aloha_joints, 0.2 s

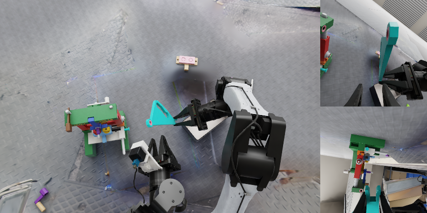R joints -26 128 86 -75 -56 48, 359 -180 167, 13 86 -49, -99 7 -15, 19. L joints -59 90 29 40 -43 -45, 296 -97 240, 94 -23 -26, -8 -86 50, 32. Camera 165 -64 875, 34 -10 -93, -29 -96 0
[-1.026, 1.572, 0.511, 0.704, -0.745, -0.793, 0.34, -0.449, 2.241, 1.506, -1.306, -0.984, 0.841, 0.21]

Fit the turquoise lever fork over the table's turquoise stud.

[-1.051, 1.653, 0.508, 0.940, -0.824, -0.702, 0.35, -0.449, 2.241, 1.507, -1.306, -0.984, 0.841, 0.00]
